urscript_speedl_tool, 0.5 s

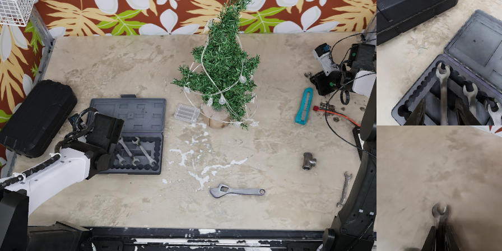R 374 839 657, -30 71 64, 90 -2 44, 12. L -303 803 402, -41 75 52, 81 3 59, 35. Camera 853, -4 86 51, 100 4 0

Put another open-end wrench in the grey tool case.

speedl(in_tool([0.001, 0.000, 0.001, 0.00, 0.01, 0.01]), a=5) # right
rq_move(255) # right
speedl(in_tool([0.194, 0.039, 0.023, -0.38, -0.49, 0.51]), a=5) # left
rq_move(88) # left
